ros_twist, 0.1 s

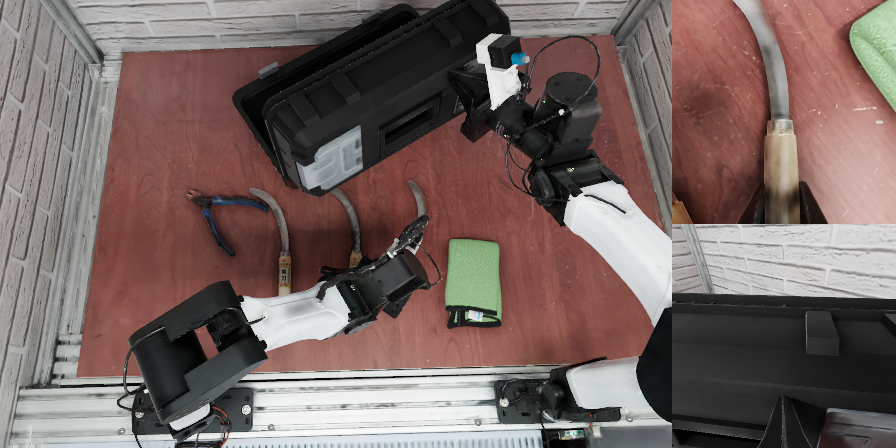R 461 -132 283, 77 61 -19, 62 -79 -2, 0. L 224 -45 20, 42 -34 -84, -60 -80 3, 23. Camera 10 50 915, 33 1 -94, -3 -100 -2

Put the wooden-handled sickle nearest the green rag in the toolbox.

right_twist: {linear: {x: 0.000, y: 0.000, z: 0.000}, angular: {x: 0.00, y: 0.00, z: 0.00}}
right_gripper: {position: 0.000}
left_twist: {linear: {x: -0.042, y: 0.149, z: 0.150}, angular: {x: 0.22, y: 0.24, z: -0.08}}
left_gripper: {position: 0.000}
